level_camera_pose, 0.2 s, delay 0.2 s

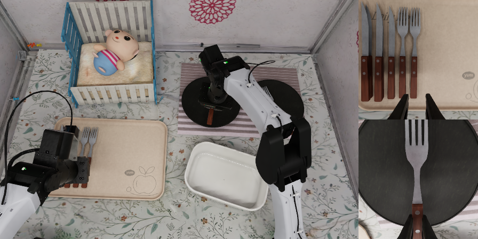R 131 785 454, 0 99 17, 98 4 -21, 13. L -262 765 233, 4 92 38, 100 -3 -1, 24. Camera 858, 2 89 45, 100 -3 0
R533696363500599517598504479013 L435691308504592538600497499024

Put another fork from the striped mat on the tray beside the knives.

R520687366469589534587541473000 L445687313527584547593465509038
